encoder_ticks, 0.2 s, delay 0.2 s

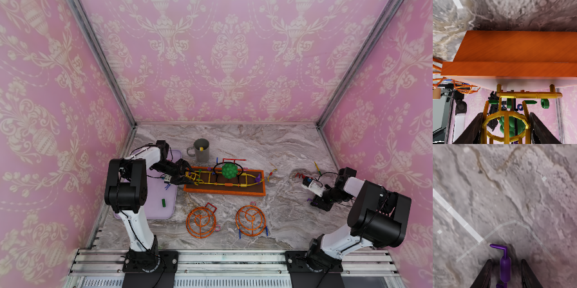R joints -29 91 42 -36 -16 -78, 237 -391 14, 19 19 -96, 74 -67 1, 33. L joints 0 110 70 -54 51 -85, 322 172 87, -5 -77 -63, 100 -6 0, 51. Camera -120 58 882, 63 0 -78, 0 -100 0
1719,3088,2525,1637,1872,1161,33,2046,3299,2842,1437,2630,1079,51

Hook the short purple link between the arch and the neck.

1719,3089,2525,1637,1872,1165,29,2046,3299,2842,1437,2630,1079,10
